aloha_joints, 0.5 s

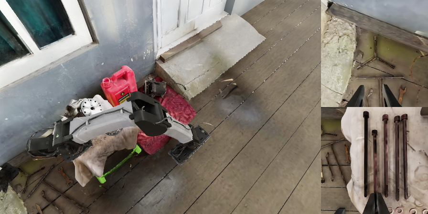R joints 61 122 109 -63 21 58, 275 83 329, 41 2 -91, 2 -100 -1, 5. L joints 11 120 66 -7 -4 -8, 449 407 181, 45 17 -88, 34 -94 -1, 29. Camera -120 -17 1014, 39 -34 -85, -66 -75 -1
[0.194, 2.102, 1.159, -0.122, -0.073, -0.142, 0.32, 1.068, 2.132, 1.904, -1.095, 0.369, 1.007, 0.05]

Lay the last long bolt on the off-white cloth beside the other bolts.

[0.194, 2.102, 1.159, -0.122, -0.073, -0.142, 0.33, 1.039, 2.167, 1.923, -1.060, 0.419, 0.985, 0.00]
